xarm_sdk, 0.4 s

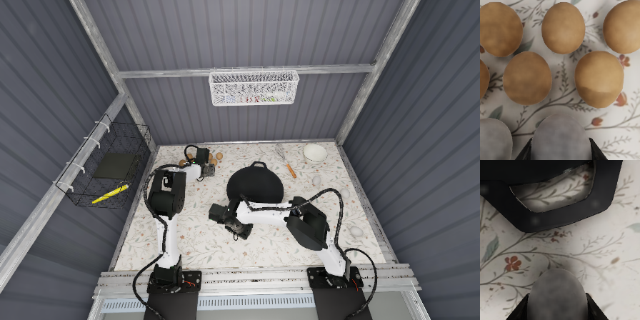R 186 46 29, 14 -11 -98, -50 -86 3, 41. L 523 226 27, 59 0 -81, -1 -100 -1, 42. Camera -132 45 890, 64 0 -77, -2 -100 -2
right.set_servo_cartesian([185.6, 46.4, 28.8, 178.5, -10.4, -30.0])
right.set_gripper_position(378)
left.set_servo_cartesian([523.5, 225.7, 26.7, -179.6, -36.0, -0.8])
left.set_gripper_position(385)

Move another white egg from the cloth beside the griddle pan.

right.set_servo_cartesian([184.8, 46.5, 28.7, 178.3, -10.1, -30.0])
right.set_gripper_position(504)
left.set_gripper_position(522)
